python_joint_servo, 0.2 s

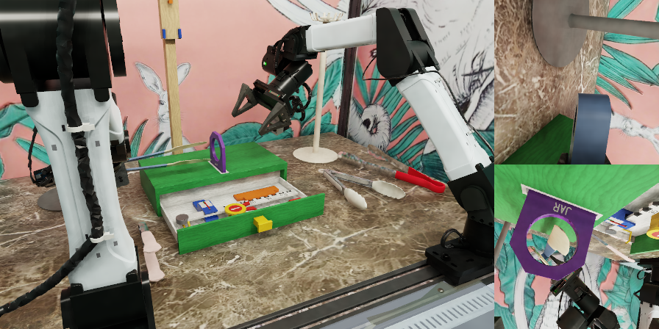R joints 16 130 121 -70 -52 87, 422 -44 181, -11 79 -60, -93 -29 -22, 93. L joints -5 88 37 21 -7 -98, 421 286 115, 86 4 -50, 50 11 86, 19. Camera -320 291 410, 84 -37 -38, -40 -91 0
right.servo_j([0.276, 2.271, 2.118, -1.217, -0.908, 1.521])
right.gripper.move(0.093)
left.servo_j([-0.085, 1.533, 0.647, 0.373, -0.118, -1.713])
left.gripper.move(0.019)

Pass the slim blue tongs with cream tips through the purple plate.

left.servo_j([-0.092, 1.536, 0.650, 0.371, -0.122, -1.716])
left.gripper.move(0.000)
